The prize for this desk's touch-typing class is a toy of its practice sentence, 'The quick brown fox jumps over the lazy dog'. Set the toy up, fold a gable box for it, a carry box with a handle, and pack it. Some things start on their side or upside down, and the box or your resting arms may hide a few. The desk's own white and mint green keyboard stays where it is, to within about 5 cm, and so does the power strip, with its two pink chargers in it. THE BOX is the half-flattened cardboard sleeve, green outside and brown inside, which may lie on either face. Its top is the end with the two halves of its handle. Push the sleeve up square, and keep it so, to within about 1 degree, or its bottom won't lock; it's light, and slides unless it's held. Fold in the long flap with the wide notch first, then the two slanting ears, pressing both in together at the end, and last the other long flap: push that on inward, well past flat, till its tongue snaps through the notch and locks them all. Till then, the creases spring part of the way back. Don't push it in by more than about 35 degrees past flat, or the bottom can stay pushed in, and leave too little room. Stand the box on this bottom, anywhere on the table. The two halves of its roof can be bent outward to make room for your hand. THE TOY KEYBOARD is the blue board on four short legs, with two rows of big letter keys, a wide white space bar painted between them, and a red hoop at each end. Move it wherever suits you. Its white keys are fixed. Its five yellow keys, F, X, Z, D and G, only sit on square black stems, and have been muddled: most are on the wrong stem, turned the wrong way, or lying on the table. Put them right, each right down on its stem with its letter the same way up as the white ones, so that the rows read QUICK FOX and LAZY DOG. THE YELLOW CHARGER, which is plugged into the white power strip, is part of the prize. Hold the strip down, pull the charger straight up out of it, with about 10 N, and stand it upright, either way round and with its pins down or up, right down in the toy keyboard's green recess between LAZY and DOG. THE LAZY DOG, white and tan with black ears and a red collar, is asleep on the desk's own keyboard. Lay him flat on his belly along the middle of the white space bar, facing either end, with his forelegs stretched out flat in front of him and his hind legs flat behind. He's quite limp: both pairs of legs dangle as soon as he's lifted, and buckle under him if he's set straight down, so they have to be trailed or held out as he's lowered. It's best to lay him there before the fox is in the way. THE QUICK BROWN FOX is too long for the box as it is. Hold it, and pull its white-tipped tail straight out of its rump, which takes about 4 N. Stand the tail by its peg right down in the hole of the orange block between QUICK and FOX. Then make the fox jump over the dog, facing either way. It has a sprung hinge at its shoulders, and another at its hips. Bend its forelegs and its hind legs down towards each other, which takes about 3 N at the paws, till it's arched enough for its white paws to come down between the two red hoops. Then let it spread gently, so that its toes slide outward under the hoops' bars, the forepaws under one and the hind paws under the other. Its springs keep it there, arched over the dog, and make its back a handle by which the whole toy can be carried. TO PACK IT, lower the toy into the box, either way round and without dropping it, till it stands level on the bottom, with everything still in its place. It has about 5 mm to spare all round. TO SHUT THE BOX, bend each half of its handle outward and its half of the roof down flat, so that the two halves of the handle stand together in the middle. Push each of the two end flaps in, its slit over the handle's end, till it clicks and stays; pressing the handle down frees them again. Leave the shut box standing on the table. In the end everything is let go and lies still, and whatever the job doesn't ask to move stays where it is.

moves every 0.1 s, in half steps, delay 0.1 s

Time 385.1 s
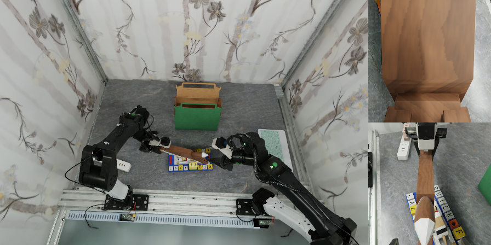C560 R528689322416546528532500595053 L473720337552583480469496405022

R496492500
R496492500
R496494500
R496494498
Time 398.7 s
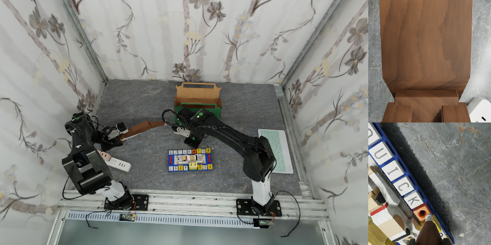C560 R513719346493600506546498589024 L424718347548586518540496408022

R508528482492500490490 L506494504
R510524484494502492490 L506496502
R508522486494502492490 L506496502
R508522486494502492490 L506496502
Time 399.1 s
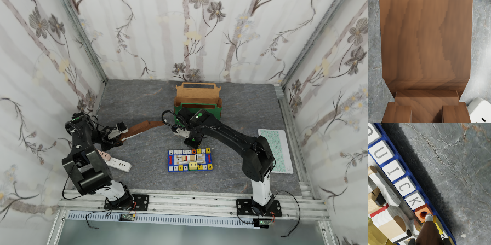C560 R513720346494600505546499589024 L424718347549586518540496408022

R508522486494500492490 L506496502
R508522486494500492490 L504496502
R508522486494500492490 L504496502
R508522486494500492490 L504498502
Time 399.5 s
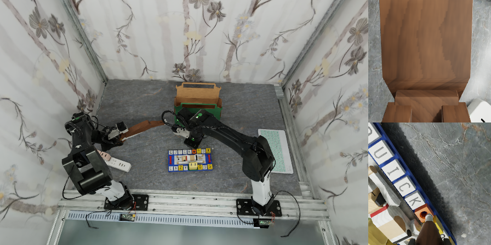C560 R513720346494600505546499589024 L425718347549585518540496408022

R508522486494500492490
R508522486494500492490
R508520486494500492490
R508514490496500494490
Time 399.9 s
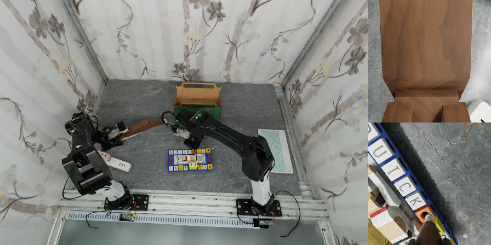C560 R513721345495600504546499589024 L425717347549585518540496409022

R506506494
R506502496
R506502496
R506500496
R504500496
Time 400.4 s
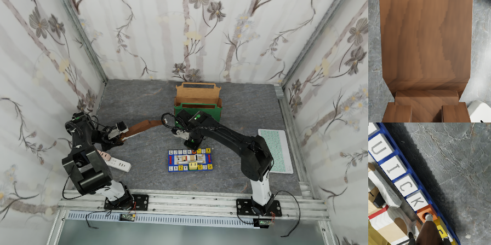C560 R513722344496600503546499589024 L425717347550585518540496409022

R504498498
R506500496
R506502494
R506502494
R504498496
R500494500
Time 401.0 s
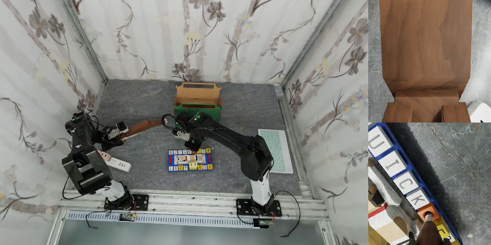C560 R514724344498600501546500589024 L425717347550585518540496409022

R500494500
R500494500
R500492500
R500492500
R500494500
R500494500
R500492500
R500492500
R500492500
R500492500
R500492500
R500494500
R500494500
R500494500
R502492500
R502492500
R502492500
R502492500
R502492500
R502492500
R502492500
R502492500
R500494500
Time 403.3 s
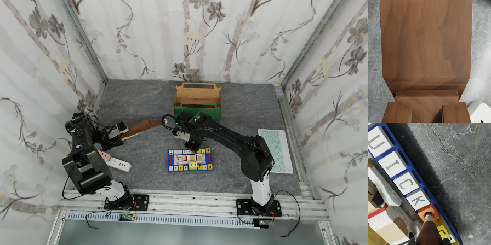C560 R514724344498600502546499589024 L425717347550585518540496409022

hold
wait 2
R500506500
R500514500
R500518500
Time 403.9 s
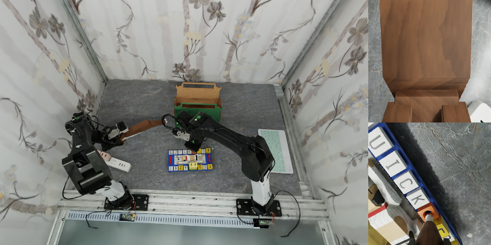C560 R514723344497600502546499589024 L425717347550585518540496409022

R500522500
R500524500
R502526500
R502520500
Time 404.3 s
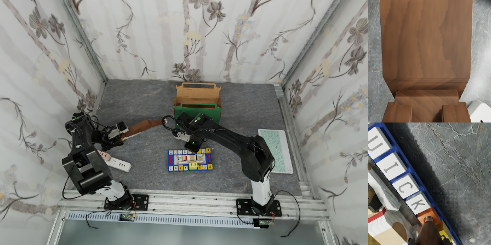C560 R514726343497600503546499589024 L425717347550585518540496409022

R502516500
R502510500
R502508500
R502508500
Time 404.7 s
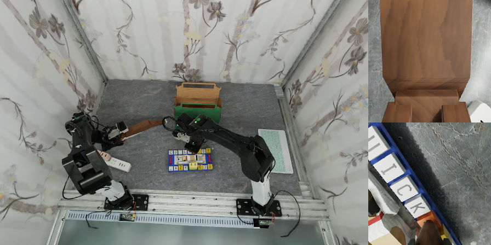C560 R514727343496600503546499589024 L425717347550585518540496409022

R502508500
R502508500
R502508500
R502508500
R502508500
R502506500
R502506500
R502504500
R502504500
R502506500
R502504500
R502504500
R502504500
R502504500
R502506500
R500504500
R500504500
R500504500
R502504500
R500504500
R502504500
R500506500 L506498470498498502490
R502508500 L511496442496496506490
R500510500 L517496414494494508490
R502510500 L513496426494496506490
R500510500 L513498422492496508490
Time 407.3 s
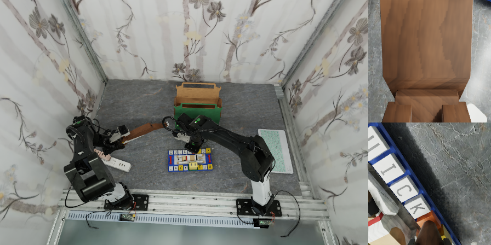C560 R514727343496600503546499589024 L428716341549585519541497409022

R502510500 L519504416488498508490
R500510500 L526506400486500510490
R502508500500500498516 L536500395488508512490
R500506500500500498516 L542502399488514512490
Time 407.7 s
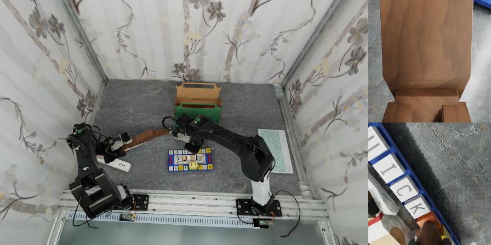C560 R514727343496600503546499589024 L432714331546587519542498409022

R500504500500500498514 L546504401486520510490
L561506407484532510490
R496502500 L569504413486540510490
R496472500 L571504429488544510490
